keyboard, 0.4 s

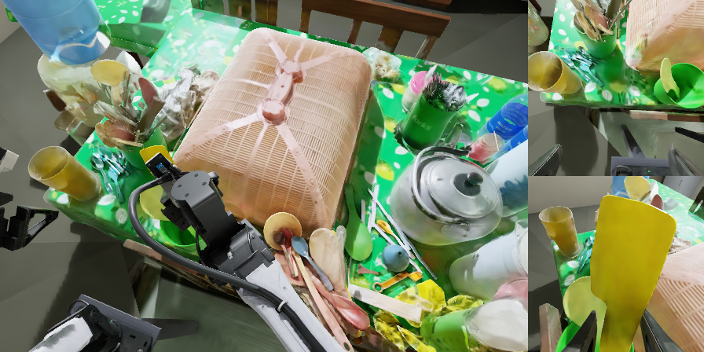R -177 511 246, -60 43 67, 71 -11 70, 37. L -406 454 174, 20 83 52, 94 -1 -34, 92. Camera 768, 0 89 46, 100 0 0

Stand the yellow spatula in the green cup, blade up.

R> a8 f48 w1 x3
